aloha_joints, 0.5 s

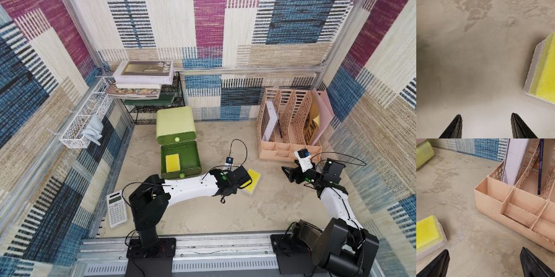R joints -29 60 30 -12 -46 -33, 298 -334 147, 79 38 -48, 42 -91 -1, 80. L joints -64 103 74 -40 -27 -45, 246 -24 105, 54 -9 -84, -23 -97 -4, 53. Camera -128 55 880, 64 0 -77, -3 -100 -2
[-1.113, 1.789, 1.296, -0.700, -0.479, -0.782, 0.56, -0.510, 1.046, 0.526, -0.204, -0.804, -0.570, 0.85]

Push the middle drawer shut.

[-1.079, 1.576, 1.092, -0.740, -0.602, -0.958, 0.43, -0.510, 1.046, 0.526, -0.204, -0.804, -0.570, 0.85]
